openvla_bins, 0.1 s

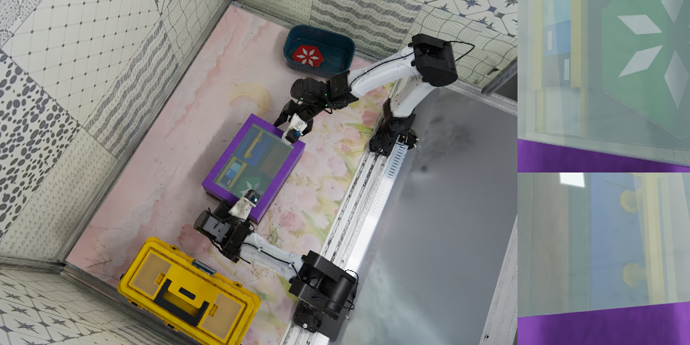R 74 -137 1201, -64 44 63, -73 -60 -32, 45. L -88 109 1125, -9 -38 92, 74 60 32, 46. Camera 1189, 0 -31 -95

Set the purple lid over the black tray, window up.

128 129 131 129 128 128 133 128 129 131 128 128 128 133
